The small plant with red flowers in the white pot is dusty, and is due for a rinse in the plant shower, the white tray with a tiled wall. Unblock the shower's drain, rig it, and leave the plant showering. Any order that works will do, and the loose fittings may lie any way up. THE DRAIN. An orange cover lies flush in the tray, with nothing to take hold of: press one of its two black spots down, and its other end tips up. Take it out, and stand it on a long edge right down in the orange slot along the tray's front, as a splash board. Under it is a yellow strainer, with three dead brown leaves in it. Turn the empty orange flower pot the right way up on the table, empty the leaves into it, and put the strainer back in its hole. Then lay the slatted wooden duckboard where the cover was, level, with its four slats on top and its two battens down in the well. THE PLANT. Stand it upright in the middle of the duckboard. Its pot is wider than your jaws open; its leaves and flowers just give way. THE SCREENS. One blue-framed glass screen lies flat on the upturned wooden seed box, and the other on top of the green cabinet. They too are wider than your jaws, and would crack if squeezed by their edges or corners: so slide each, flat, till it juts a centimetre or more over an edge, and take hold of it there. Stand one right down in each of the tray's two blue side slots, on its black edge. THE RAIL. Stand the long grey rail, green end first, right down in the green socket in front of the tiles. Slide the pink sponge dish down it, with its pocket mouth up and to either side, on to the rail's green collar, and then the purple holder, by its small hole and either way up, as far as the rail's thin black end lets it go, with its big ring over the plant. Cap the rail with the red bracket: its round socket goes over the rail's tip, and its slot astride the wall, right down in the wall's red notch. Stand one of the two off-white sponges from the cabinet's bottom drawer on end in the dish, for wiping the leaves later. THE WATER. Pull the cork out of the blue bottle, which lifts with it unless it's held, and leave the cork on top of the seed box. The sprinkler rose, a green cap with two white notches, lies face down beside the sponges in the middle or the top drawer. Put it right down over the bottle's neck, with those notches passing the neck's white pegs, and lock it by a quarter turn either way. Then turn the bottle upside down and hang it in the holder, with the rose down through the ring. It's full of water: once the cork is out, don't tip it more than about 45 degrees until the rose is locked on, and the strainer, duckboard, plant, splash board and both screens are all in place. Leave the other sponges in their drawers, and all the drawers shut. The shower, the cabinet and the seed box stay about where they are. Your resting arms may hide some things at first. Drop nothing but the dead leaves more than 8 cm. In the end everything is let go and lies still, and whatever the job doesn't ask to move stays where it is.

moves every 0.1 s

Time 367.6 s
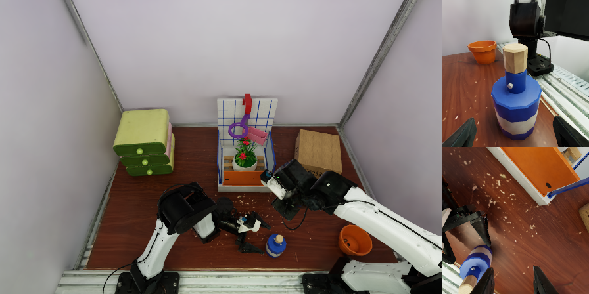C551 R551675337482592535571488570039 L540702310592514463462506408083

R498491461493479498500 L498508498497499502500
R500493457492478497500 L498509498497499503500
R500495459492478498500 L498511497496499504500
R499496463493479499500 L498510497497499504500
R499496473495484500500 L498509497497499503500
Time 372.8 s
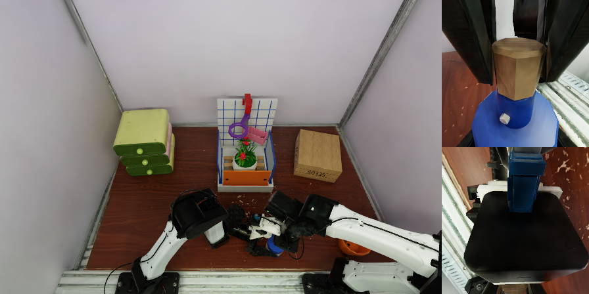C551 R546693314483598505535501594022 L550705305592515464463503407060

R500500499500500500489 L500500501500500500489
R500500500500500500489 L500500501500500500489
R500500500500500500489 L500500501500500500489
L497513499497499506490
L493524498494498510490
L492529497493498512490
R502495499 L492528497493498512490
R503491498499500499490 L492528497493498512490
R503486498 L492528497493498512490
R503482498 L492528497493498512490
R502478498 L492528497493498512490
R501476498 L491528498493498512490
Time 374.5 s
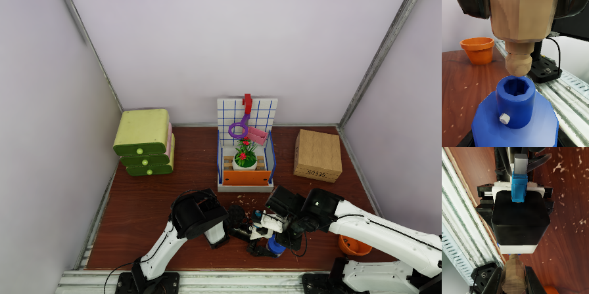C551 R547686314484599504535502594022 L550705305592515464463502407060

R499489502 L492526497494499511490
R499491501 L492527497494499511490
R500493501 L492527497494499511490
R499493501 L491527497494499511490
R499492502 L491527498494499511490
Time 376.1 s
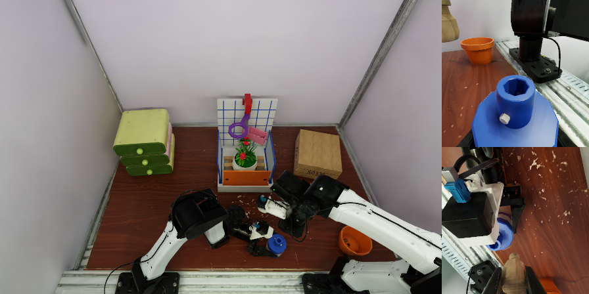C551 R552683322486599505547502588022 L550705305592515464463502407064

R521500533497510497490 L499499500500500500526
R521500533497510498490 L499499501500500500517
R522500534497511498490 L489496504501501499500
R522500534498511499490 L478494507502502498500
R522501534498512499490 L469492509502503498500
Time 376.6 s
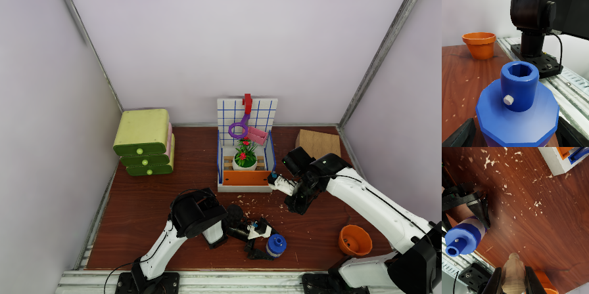C551 R562682336489599505563503578022 L549707306592517465465500406084

R523502533498511499490 L464487513503500498500
R523502534498511499490 L465480514503498497500
R523502534498511499490 L466475514504497497500
R524502534499512499490 L468475517504494497500
R524503533499513499490 L468478519504491499500
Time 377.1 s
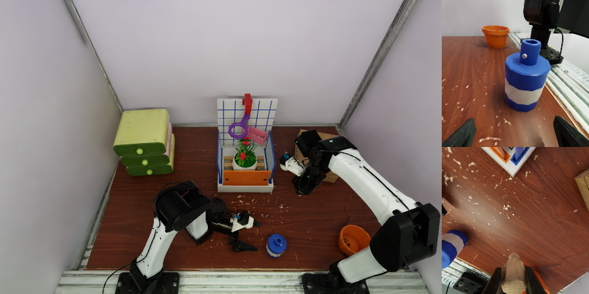C551 R574682352492599506579503562022 L533707315595521475475496403084

R525503532498513499490 L469480520503489500500
R525504533498514499490 L469481521503487500491
R526505533498514499490 L470482523504485501491
R526505531498514499490 L470485522504485501495
R527505531498515499490 L470485522503485501494
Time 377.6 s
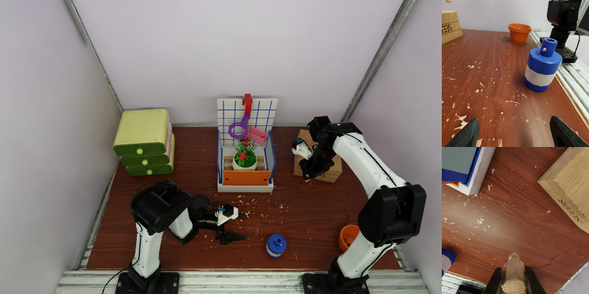C551 R586682366493599508589503545022 L521704324597525494496493400075

R527506532498515499490 L469487523503484501494
R526506531498515499490 L469488522503484501500
R527507530498515499490 L470488521503484501494
R527507530498515499490 L470488521503485501494
R527507530498515499490 L470488521502485501500
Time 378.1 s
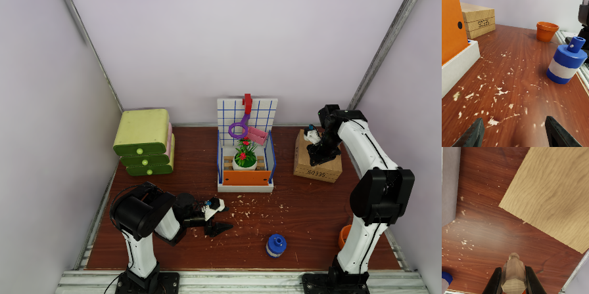C551 R597683379494599510596503526022 L509703334594529516519493402066

R526507531500515500490 L469489521502485501495
R526508530501515500490 L470491519502485501495
R526508531501515500490 L470492518501485501500
R519507522500511500490 L479492512502489500500
R517512520501509499490 L475491515502488500494
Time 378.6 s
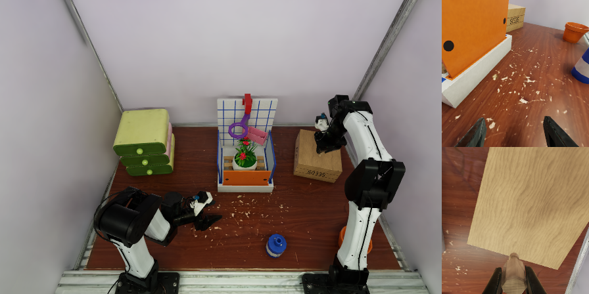C551 R608683392496599516600502509022 L498703342588533534538493408060

R516517517500508499490 L470491518502485501494
R515516517501507499490 L470490519502485501500
R512514514501505499490 L468490519502484501495
R508511507500503499490 L466493520501483501495
R505506505 L468494517500484501500
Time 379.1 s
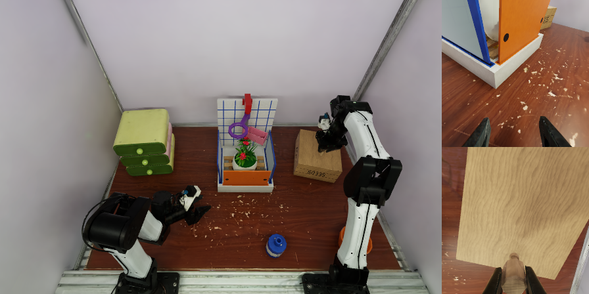C551 R611686395497599517600503503022 L485703351577536552558493419052

R504506505 L467493518501484501494
R503506505 L465492519501483501494
R503507504 L467493517502484501500
R503506504 L466493518502484501495
R503504502 L464492519502483501495
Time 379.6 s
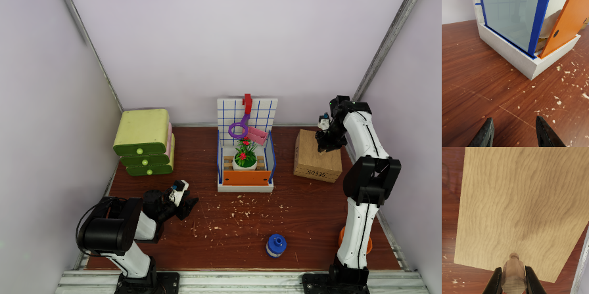C551 R611688396498599517600502502022 L472704359563540567575493434044

R502502501 L466491518502484501500
L464489520503483502500
L462486522504482502500
L464485522504483502500
L462485523504483502500
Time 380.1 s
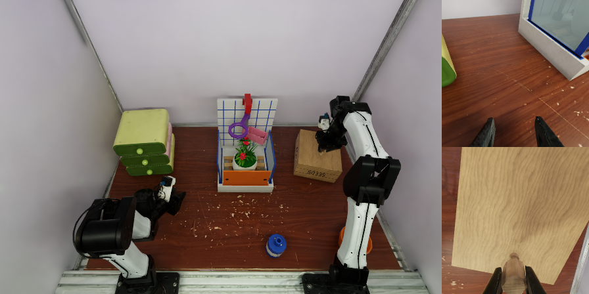C551 R612688396498598517600502502022 L458706366544544578588494453043

L460485523504482503500
L462485521505483503500
L460486520504482503500
L458487520504481503500
L460488519504483502500
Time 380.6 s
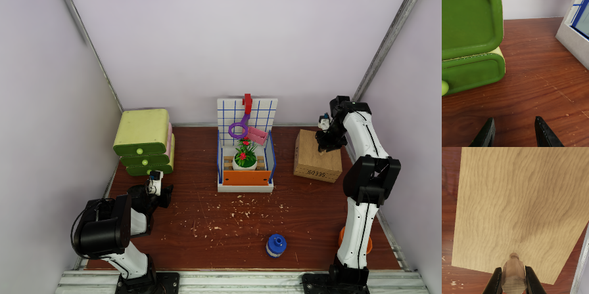C551 R612688396498598517600502502022 L443705374523545586597498475043

L460490518503482503500
L462491516503483503500
L464490515503484503500
L471490512504487502500
L476490512504490502500
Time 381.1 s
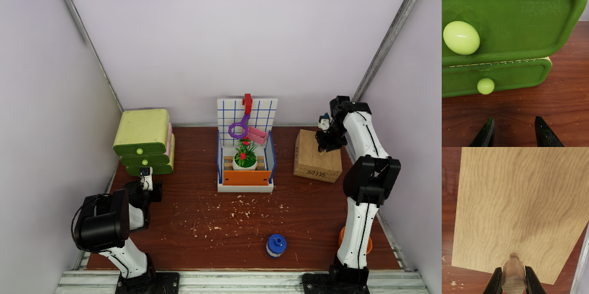C551 R612688396498598517600502502022 L430706379505547588600501494043

L480490512504492501500
L481488514505493502500
L483487513505494502500
L485487511505495501500
L486487510506495501500
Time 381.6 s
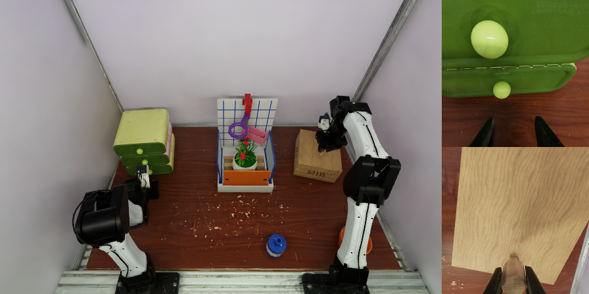C551 R612688396498598517600502502022 L425706382498548588600502501043

L487487510505495501500
L488487511505496502500
L489485511506497502500
L491486508506498501500
L493488505505498501500
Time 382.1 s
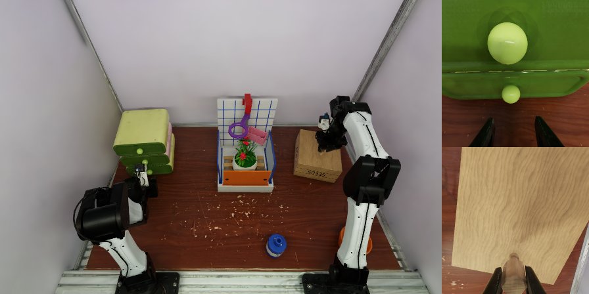C551 R612688396498598517600502502022 L423707383494548588600503505043

L495486505506499501500
L496485506506499501500
L496485506506500501500
L496485506506500501500
L497486505505500501500
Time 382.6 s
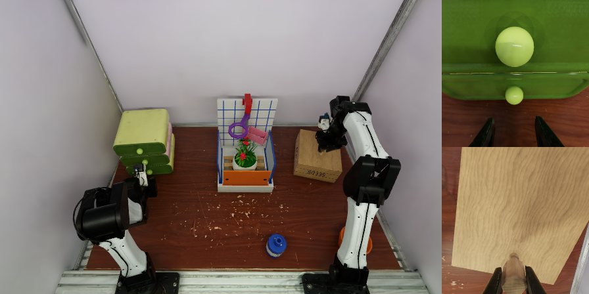C551 R612688396498598517600502502022 L422706384493546588600503506043

L498488505504500501500
L499490504504500501500
L500492503
L500494501
L500497500
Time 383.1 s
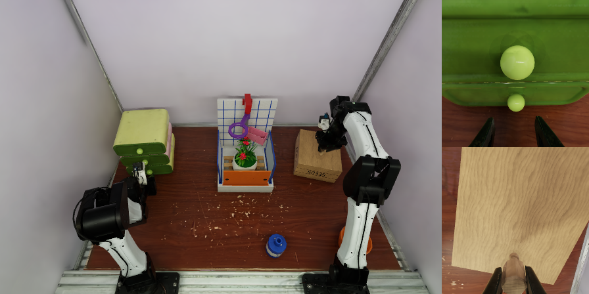C551 R612688396498598517600502502022 L421704385492543590600504507043

L500498500
hold
hold
hold
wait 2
R500502500
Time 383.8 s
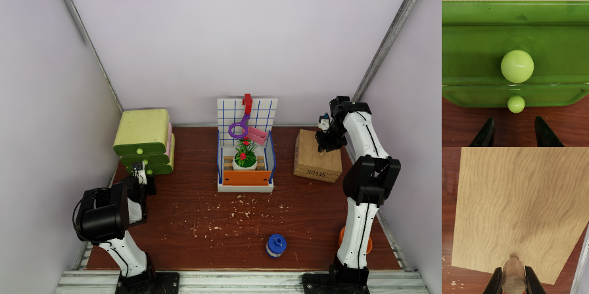C551 R612688396498599517600502502022 L421703385492543590600504507043

R500505500
R500505501
R500503503
R501500505504500500490
R500500506504500500490
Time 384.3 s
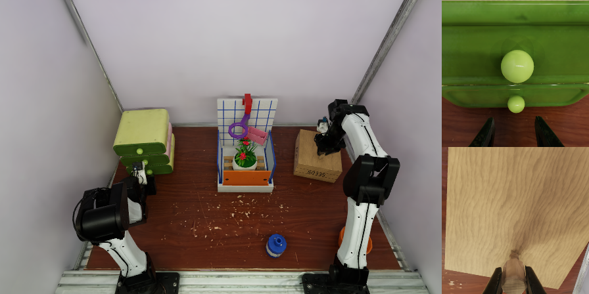C551 R612692395498599514600502502022 L421703385492543590600504507043

R501497506504500500490
R501497506504500499490
R501499506504500499490
R501500506504500499490
R501503506503500500490
